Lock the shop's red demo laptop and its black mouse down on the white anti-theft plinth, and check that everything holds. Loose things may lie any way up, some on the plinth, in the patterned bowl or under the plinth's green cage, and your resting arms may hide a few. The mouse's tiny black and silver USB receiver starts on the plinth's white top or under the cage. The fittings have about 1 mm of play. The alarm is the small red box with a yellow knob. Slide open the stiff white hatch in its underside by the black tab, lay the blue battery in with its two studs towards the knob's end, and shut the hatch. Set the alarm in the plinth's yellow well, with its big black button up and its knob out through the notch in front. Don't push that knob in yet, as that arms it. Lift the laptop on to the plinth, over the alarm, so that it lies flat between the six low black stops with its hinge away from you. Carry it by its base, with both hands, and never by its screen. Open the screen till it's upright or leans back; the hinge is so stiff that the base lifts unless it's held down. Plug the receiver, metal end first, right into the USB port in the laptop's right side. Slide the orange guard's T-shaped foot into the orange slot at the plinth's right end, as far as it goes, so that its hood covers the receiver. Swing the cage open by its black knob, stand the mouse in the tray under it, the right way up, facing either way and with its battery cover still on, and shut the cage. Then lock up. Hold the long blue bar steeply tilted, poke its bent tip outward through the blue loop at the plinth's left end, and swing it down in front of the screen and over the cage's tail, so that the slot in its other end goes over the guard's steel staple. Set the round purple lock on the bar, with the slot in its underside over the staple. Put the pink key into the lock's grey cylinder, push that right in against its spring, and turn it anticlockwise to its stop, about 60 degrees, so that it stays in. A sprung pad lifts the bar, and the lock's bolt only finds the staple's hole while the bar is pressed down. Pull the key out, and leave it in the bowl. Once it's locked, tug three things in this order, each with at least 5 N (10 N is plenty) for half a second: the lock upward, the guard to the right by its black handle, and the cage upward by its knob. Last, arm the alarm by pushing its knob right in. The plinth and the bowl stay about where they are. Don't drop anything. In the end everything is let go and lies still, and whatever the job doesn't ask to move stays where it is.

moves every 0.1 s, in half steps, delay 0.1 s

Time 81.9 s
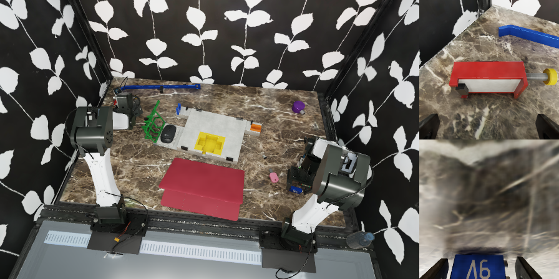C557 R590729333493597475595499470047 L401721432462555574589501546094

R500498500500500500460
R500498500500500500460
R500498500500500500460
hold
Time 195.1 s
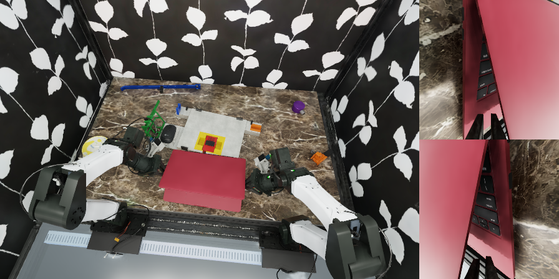C557 R533712331432572514570570483007 L462714344568573499572432489007

R494494500 L508492503503502494500
R494494500 L508492501503502494500
R494494500 L506494501503502494500
R494494500 L506494501501502494500
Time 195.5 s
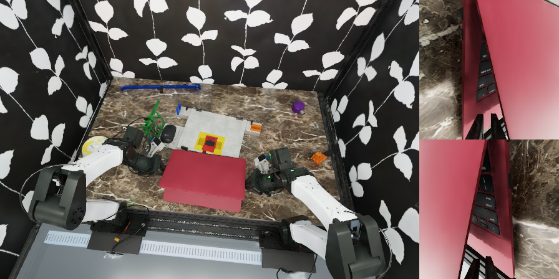C557 R533712331432572514570569483007 L462713344569572499572432488007

R494494502 L506496501
R494494502 L506496501
R494494502 L506496501
R494494502 L506496501
R494494502 L506496501
R494494502 L506496501
R494494502 L506496501
R494494502 L506498501
R494494502 L506496501
R495496506 L507498507
R495498512 L509500513
R495498516 L510502519
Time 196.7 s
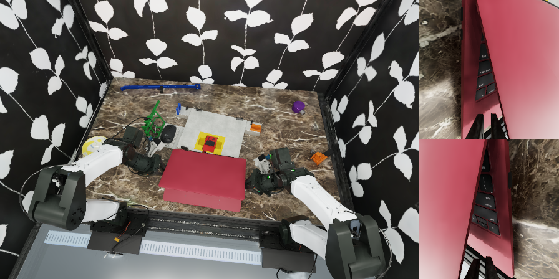C557 R533712331432572514570569483007 L463713344569572500571431488007

R496500520 L510506523
R496498522504498504500 L508506525
R494498525506498505500 L508504525
R494498523506498505500 L508504523
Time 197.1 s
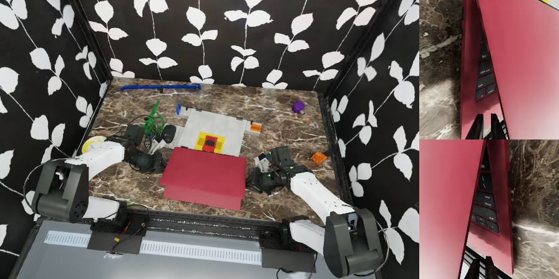C557 R533713333432572513570569482007 L463713348570572499571431488007

R496498520506498503500 L508506519
R496502518504498504500 L505512514
R495506516504498504500 L505516510
R495512514504498504500 L502520504
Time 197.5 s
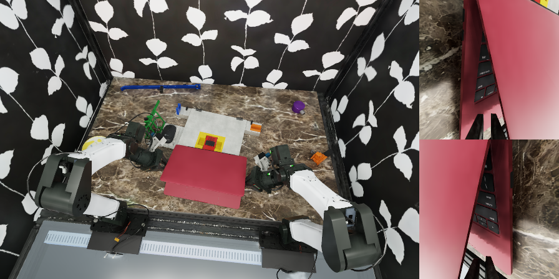C557 R533713334431571512569570483007 L464714350570571500571430488007

R499516514506498501500 L502522502
R507518511506500500500 L496522500
R515520507 L488524499
R527520506504502498513 L478524498498502500514
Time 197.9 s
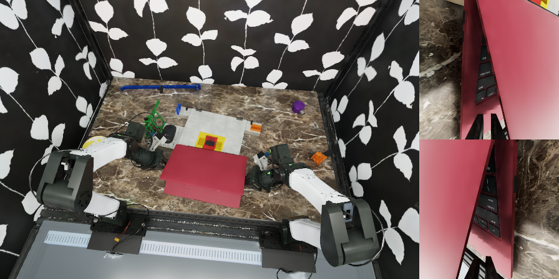C557 R533713336429569514568572486007 L464715352572570500569429486007

R532522499500500496513 L470524496496500504514
R532526493496500494508 L469524494497500506508
R527526488493500493500 L471524492495500508500
R531528487489502489500 L467528495493498513500
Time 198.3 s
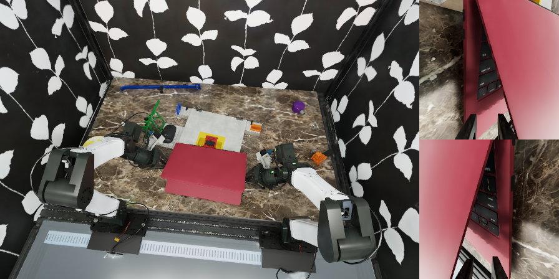C557 R535712338426566516565575491019 L462714352575566501565426483020

R535530489487504487500 L463530495491498515500
R537532487485506485500 L460532497489496515500
R537538481483506485500 L459536495489496517500
R532542473481506484500 L463540489488496519500
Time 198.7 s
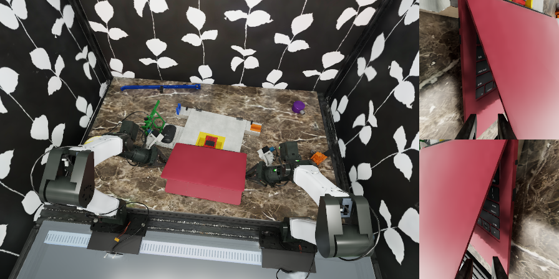C557 R537711340425563518563577495019 L461712354577563502562424480020

R528544472479506484500 L467542485486496521500
R526546470476506482500 L469544485484494523500
R526546472476508482500 L469544487484492523500
R526544472474508482500 L467546487484492523500
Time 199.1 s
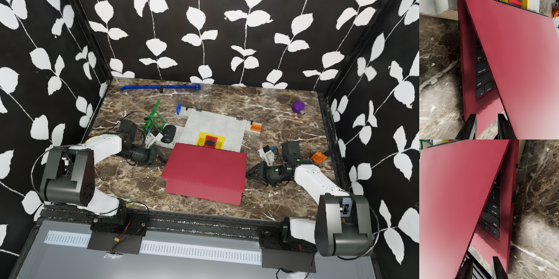C557 R537710340424563518563577496020 L461712354578563501562424480020

R526544472474510482500 L469544489486492523500
R524542474478508482500 L471538490490494523500
R522536480485506483500 L477532492494496521500
R519532484489506485500 L481526492495498516500
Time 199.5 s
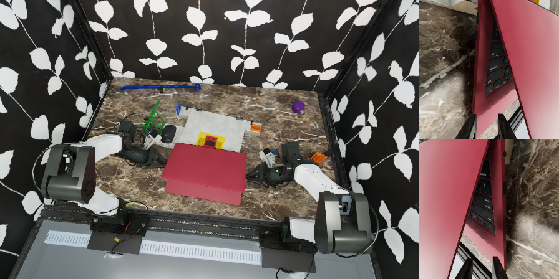C557 R538713338426566515565575490020 L459715353575566499565426484020

R515526489491504489500 L485520493497498512500
R509518491493502491500 L492512497499498508500
R506510498498502494500 L496506500
R502504500
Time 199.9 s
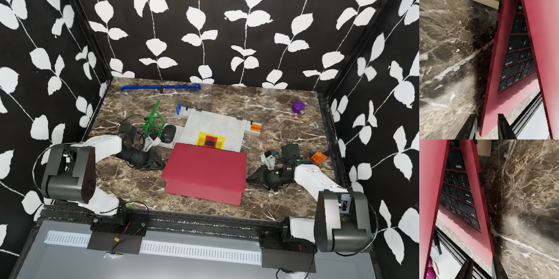C557 R540716336430570513569571486020 L457718352571571499570430486020

hold
R498498502 L502496502
R496496504 L502496502
R496496504 L502496502
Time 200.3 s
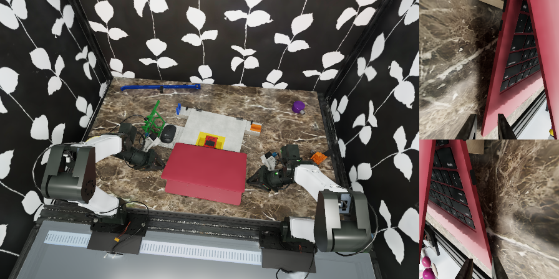C557 R541716336431571513569571485020 L457718352570571499570430486020

R498496504 L502496502
R498496502 L502496502
R498496500 L502498502
R498496500 L502498502
